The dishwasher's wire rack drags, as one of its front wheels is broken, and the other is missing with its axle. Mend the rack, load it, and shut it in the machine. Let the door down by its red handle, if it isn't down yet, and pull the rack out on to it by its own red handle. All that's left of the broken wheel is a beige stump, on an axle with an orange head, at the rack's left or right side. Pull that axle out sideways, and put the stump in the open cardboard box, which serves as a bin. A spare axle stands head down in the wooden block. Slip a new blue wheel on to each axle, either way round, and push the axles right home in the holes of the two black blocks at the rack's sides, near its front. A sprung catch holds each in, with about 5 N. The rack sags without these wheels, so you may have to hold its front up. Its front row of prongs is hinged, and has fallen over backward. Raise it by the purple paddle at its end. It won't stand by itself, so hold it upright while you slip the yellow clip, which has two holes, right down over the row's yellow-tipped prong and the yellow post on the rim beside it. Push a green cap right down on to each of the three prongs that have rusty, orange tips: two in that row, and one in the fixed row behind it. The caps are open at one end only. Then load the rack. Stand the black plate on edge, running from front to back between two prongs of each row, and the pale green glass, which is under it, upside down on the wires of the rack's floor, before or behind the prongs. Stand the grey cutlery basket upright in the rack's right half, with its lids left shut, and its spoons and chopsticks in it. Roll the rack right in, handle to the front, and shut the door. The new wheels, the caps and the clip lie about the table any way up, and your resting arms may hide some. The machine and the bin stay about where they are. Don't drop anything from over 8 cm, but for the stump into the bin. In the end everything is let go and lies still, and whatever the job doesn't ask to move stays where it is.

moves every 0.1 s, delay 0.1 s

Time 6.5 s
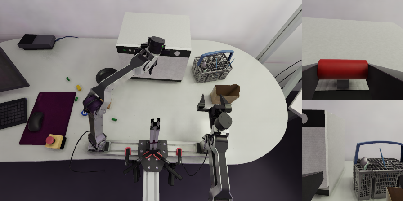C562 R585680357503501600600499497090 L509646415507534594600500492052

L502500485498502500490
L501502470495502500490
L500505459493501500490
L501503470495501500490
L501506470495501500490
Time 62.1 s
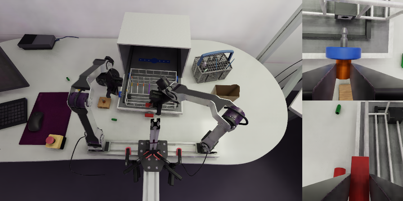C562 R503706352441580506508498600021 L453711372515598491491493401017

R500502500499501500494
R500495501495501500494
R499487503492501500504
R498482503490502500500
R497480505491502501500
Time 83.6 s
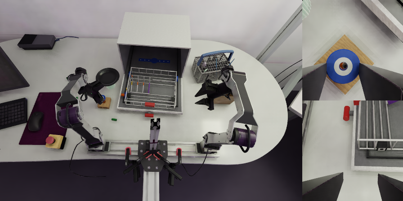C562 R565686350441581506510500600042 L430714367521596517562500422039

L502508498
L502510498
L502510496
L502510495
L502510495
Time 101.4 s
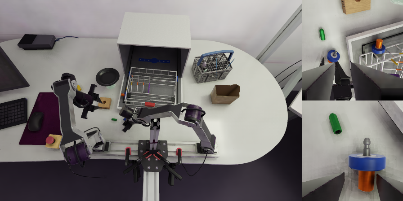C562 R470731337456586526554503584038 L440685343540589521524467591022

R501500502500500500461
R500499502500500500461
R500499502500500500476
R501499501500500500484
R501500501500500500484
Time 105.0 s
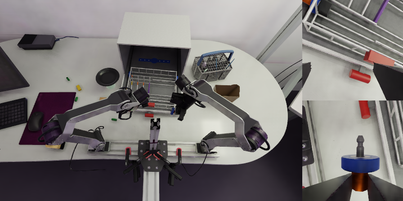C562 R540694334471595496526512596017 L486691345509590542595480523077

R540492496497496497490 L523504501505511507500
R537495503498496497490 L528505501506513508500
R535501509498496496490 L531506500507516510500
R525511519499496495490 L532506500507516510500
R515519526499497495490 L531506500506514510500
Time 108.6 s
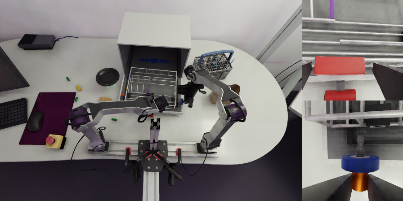C562 R558713360487599492512510599017 L505703353506583555599500490074

L499502500500500500488
L498502500500500501488
L498502500499500501488
L499501500499500501488
L499501500499500500488
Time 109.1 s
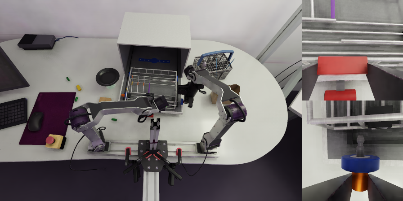C562 R558713360487599492512510599017 L505704352506583555599500490056

L499501500500500500494
L498501500499500501494
L499494499495500500494
L499486499492500498504
L498481496490499497500
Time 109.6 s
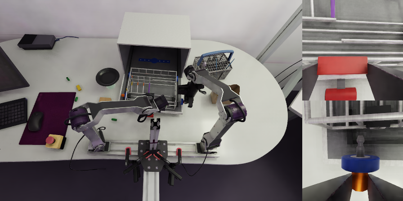C562 R558713360487599492512510599017 L505703352506585552599500489056

L498479493491499497500
L500485496495499498500
L501491501
L501496503
L501497502
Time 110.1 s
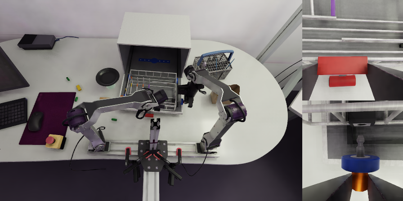C562 R558713360487599492512510599017 L504699349506590542599499489056

L501497502
L501497502
L501497502
L501497502
L500498502
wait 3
R499500502501499499490
R498499503501498498490
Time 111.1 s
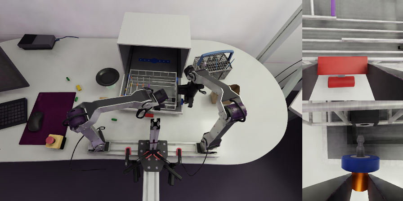C562 R558713360487599492512510599017 L504698350506590542599498490056

R498499502
hold
hold
hold
R498502500
R497503500499498500490
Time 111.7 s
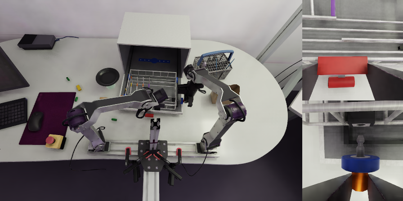C562 R557712361488599493511508599017 L504698350506590542599498490056

R498502500
hold
hold
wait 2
R495500500
R491500501
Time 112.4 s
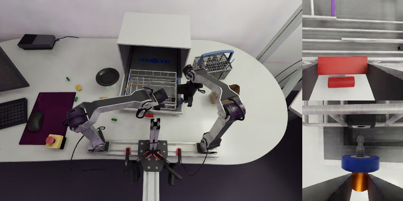C562 R557713362489599492509509599017 L504698350506590542599498490056

R488500501
R488500501
R488500501
R489500500
R492500500
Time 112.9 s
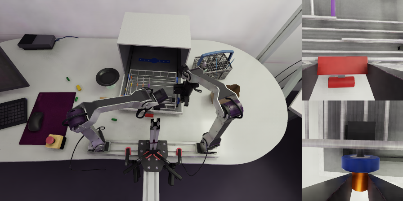C562 R552713362489599492509509599017 L504698350506590542599498490056

R493501500 L502500499
R491500500 L504499499
R489500499 L505499499
R491499499 L506499500
R492499499 L505499501
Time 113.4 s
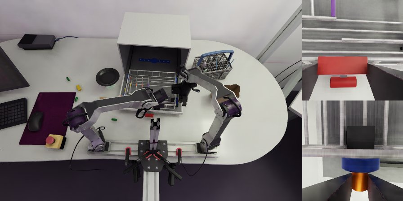C562 R550713363490599492509509599017 L503698350505590542600499491056

R496499499 L504500501
R497499498 L504500500
R499499498 L502500500
R501499498 L500500500
R501499498
R501500498
L502500500
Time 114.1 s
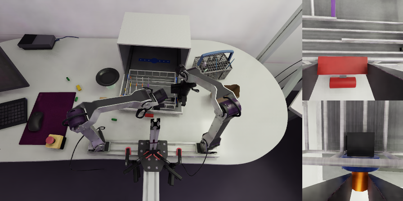C562 R549713363489599492509509599017 L503698350505590543600498491056

L502500499
L502500499
L502500499
L502500500
L502500500
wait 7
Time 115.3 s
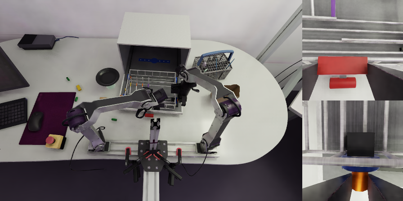C562 R549713363489599492509509599017 L504698350506590543600498491056

hold
R500500500500500500518 L501499500500500500490
R501500500500500500518
R501500500500500500515
hold
L500505499502500500490
L500510498505500500490
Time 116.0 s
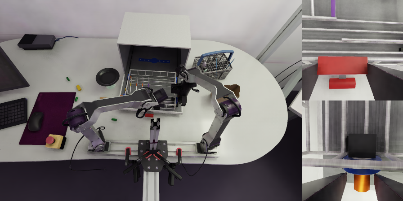C562 R549713363488599492509509599033 L504698351506590543600498491056

R504487500 L499515496507500502490
R508474499 L498516493507500503490
R512467501502504500500 L497510495504500502523
R514466504503507500500 L496505497502500502523
R518469502502513500500 L494503498500500502516
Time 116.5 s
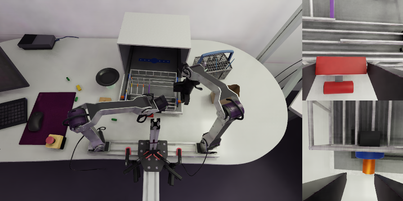C562 R553704361489599491511511599034 L506702350508586551599497490075

R521470501502517500500 L494504498499500503500
R523471500502519500500 L491492492499500503500
R523471500502519500500 L487482486499500503500
R521475500501517500500 L475482490498503502500
R518478500502515500500 L465487498498505501500
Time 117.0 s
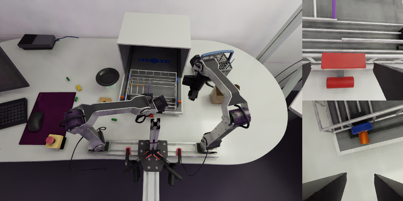C562 R562693359487599494537511592034 L504697347509586550599496488077

R516480501502514500500 L455493503497504501500
R510487501501508500500 L451497504496503502500
R504494502501503500500 L451497505497503502500
R501498501 L451498504497503501500
L463501502497501502500
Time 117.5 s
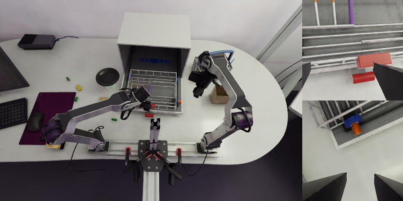C562 R567687359486599497549510587034 L489692349517587546597494476077

L463501502496500502500
L460501502495503502500
L452501503495502502500
L464501501497500502500
L464504502497500502500
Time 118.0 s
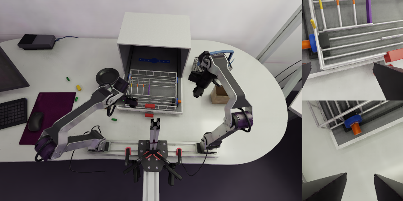C562 R567687359486599497549510587034 L474689352521588542595492469077

L462507503496504501500
L453507506495502501500
L466507502496498502500
L468510503497498501500
L466513505497504501500
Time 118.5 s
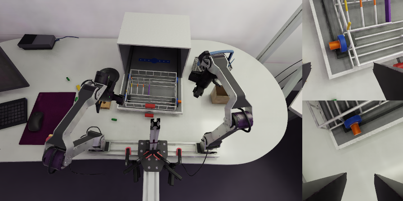C562 R567687359486599497549509586034 L460689356525588540592492461077

L458515508497502500500
L470514503496499500500
L472515505496500500500
L470517507498504500500
L462520511498503499500
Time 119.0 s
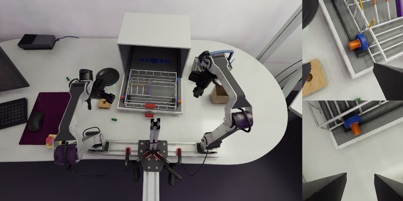C562 R567687359486599497550509586034 L447691361529587540587494451077

L473517505496500499500
L474517505496500498500
L471517508498505498500
L464518511499504498500
L474516505496501498500
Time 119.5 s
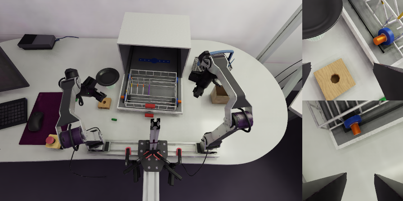C562 R567687359486599497550509586034 L433696367533585541582495443077

L475516505497502498500
L473516508498505497500
L467518511498504497500
L477516505496502497500
L477516505497502497500
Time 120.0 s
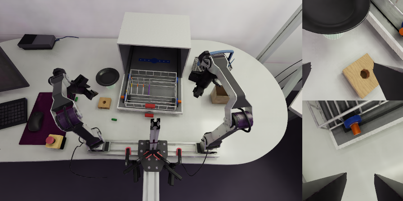C562 R567687359486599497550509586034 L418702375538583540577496436077

L474516507498505497500
L467517511499505497500
L478516505497503496500
L478516505497503496486
L475517507498505496486
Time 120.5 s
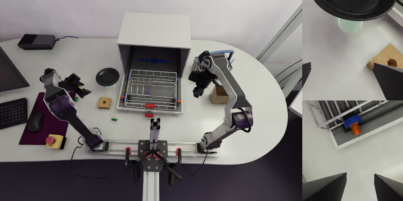C562 R567687359486599497550509586034 L407706380543581540570498428072

L468516511499505497492
L479516505497503496500
L479515506497504496500
L475516507498506496500
L469515511499505497500
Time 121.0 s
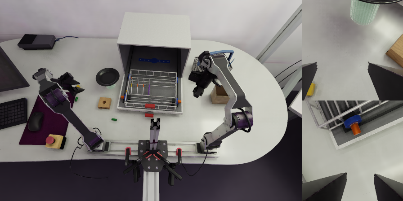C562 R567687359486599497550509586034 L393709387548579538562501421064

L478516506498503496500
L483514504498503496500
L486512503498503497500
L485510503498502497500
L489510501497502497500
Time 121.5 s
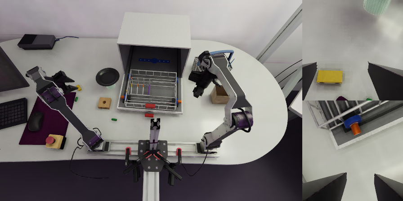C562 R567687359486599497550509586034 L384713391551578537557502418064

L492510500497502497500
L494509499497502497500
L495508498497501497500
L496507497498501497500
L496507497498501498500
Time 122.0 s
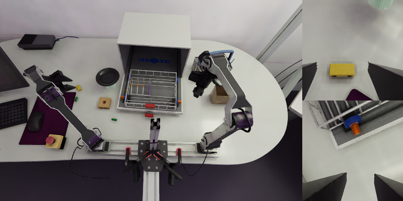C562 R567687359486599497550509586034 L379715394553577536554503416064

L496507497497501497500
L499506497497501497500
L501506495497500498500
L503505494497500498500
L504504494496500497500
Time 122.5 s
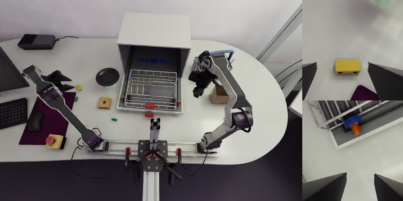C562 R567687359486599497550509586034 L377716395553576536553503415064

L503504494496500497500
L503504494497500498500
L504504494497500498500
L504503493497500498500
L504504493496500498500
L504504494496500497500
L503504494497500497500
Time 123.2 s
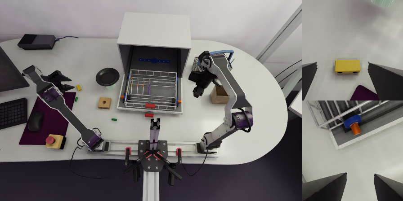C562 R567687359486599497550509586034 L377716395554576536553503415064

L503504494497500498500
L503504494497500498500
L504504494496500498500
L509515494496499497500
L513526494495499497500
L516531493494499496500
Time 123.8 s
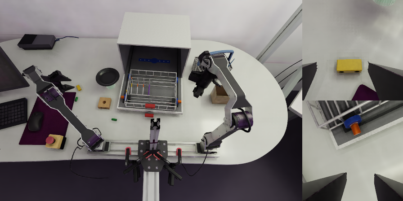C562 R567687359486599497550509586034 L377717395553576537554504416064

L517530494494500496500
L517525496495501496500
L515522497495500497500
L511515496495500497500
L509509494496500497500
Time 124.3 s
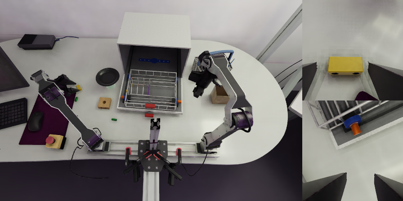C562 R567687359486599497550509586034 L381727396553577536554502416064

L507505494496500497460
L506504494496500497460
L505504494496500498460
L505504494497500498460
L506504494497500498460
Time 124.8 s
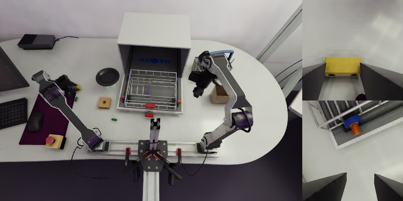C562 R567687359486599497550509586034 L381728396554576536554501416041

L506504494496500497460
L506491493496500498490
L506477493496500498490
L514474484492496500490
L519475478489493504490
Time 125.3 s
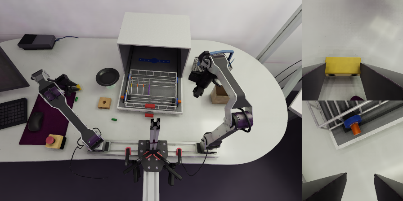C562 R567687359486599497550509586034 L382723395553577535557498418041

L528482469486492505490
L532488466486492504490
L528492470488494503490
L528493469488494503490
L528493467487492505490
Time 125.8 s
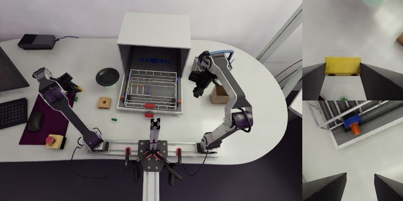C562 R567687359486599497550509586034 L392716384541587527568491427041

L526494470488494504490
L527492471488494504490
L528492468486492504490
L526494470488494503490
L526494470488494504490
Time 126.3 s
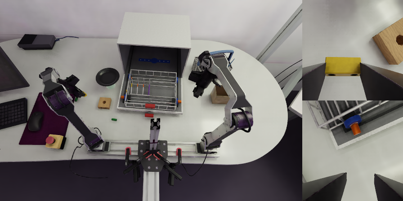C562 R567687359486599497550509586034 L401712374531593518578487438041

L528496465486492505490
L526498469488494503490
L526500468488494503490
L527502465485492505490
L526503468486494504490
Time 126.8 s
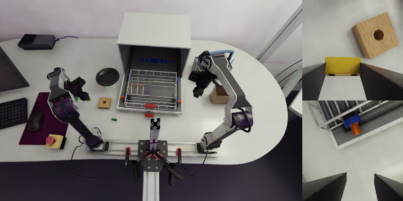C562 R567687359486599497550509586034 L411710362520598505588485455041

L526504468487495504490
L526507465486493505490
L524507467487495503490
L524508467487495504490
L525510464485492505490
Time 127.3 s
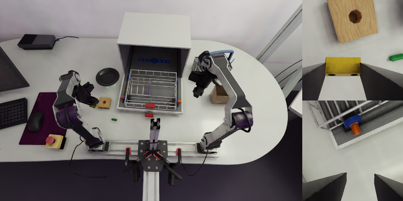C562 R567687359486599497550509586034 L420712353513599494593486467041

L524510466486495504490
L523510465486495504490
L524511463485493506490
L521509465486495505490
L521509465486496505490
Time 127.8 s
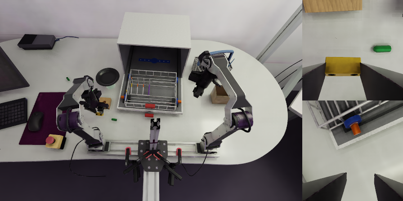C562 R567687359486599497550509586034 L431716342508597479598489483041

L521509464485494506490
L520509465486495505490
L516509469487497504490
L513510473489497504490
L510510476490497504490
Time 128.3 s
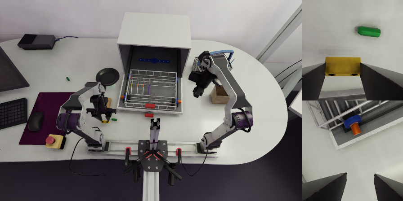C562 R567687359486599497550509586034 L441720331504594465600495496041

L507508478490498503490
L505505482492499502490
L502506486494500502490
L499508489496500502490
L498509489496500501490
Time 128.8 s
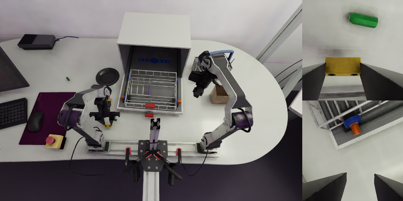C562 R567687359486599497550509586034 L444724328503592461600496499041

L498508489495500501490
L498508489495500501490
L498507490495500502490
L498503489495500502490
L498501489496500501490
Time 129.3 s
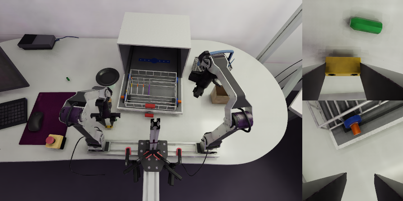C562 R567687359486599497550509586034 L444727328503592460600496499041

L497500490496500501517
L497500490496500501517
L498500491496500501515
L498500491496501501500
L498499491496501501500
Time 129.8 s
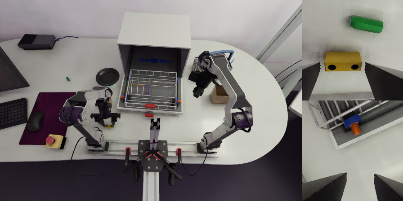C562 R567687359486599497550509586034 L444727327503592460600496499057

L498499491496500501500
L498500491496500501500
L498500490496500502500
L498499490496500502500
L497499491496500501500
L497499491496500501500
L498500491496500501500
L498500491497501501500
L498499491496501501500
L498499491496500501500
L498499491496500502500
L498500491496500502500
L497500491496500501500
L497499490496500501500
L497499490496500501500
R486502505501507500500 L496490492497501501500
R472504510502515500500 L495481494
R472504510503510501500 L495482495498500502500
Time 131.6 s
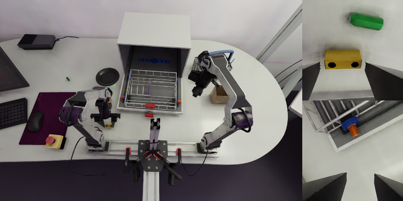C562 R563686360486599500560508579034 L443725326503591458600496498057

R472504511503510501500 L495485497503500502500
R469506512502515500500 L495485494504500502500
R473506510501510500500 L495488492503500502500
R471506510501510500500 L496492491506500502500
R468506512502515500500 L496494490509500502500
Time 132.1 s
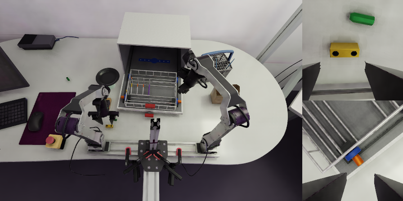C562 R551688364487599506574506567034 L443719328503595467600496498057

R472505511503510500500 L496495489507500502500
R471506510502510500500 L496496489508500502500
R468506512502515500500 L497497489510500502500
R473506511502511500500 L497498489508500502500
R471507510502510500500 L497498489509500502507
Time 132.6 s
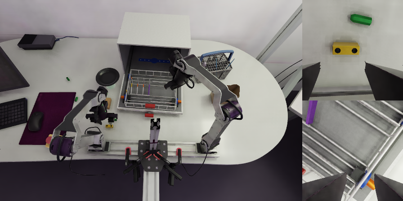C562 R536690370489598514589503546034 L442716327503599487600497498057

R468506512502514500500 L497498489511500502507
R472505511502511500500 L497499489509501502500
R469506511502511500500 L497500491503501502500
R467506512502515500500 L497502492
R472507510502511500500 L497503491497499502500
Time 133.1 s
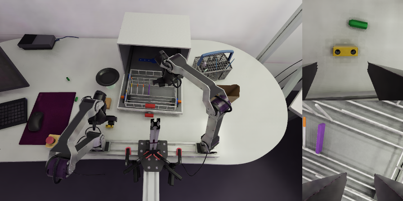C562 R524691375492598520597502524034 L442714326503600502600497497063

R472508509501510500500 L497503491496499502500
R473506510501512500500 L497504491496500502500
R473506510502511500500 L496504491496500502500
R482506505501505499500 L496504491496500502500
R486505504500505499500 L496504491496500502500
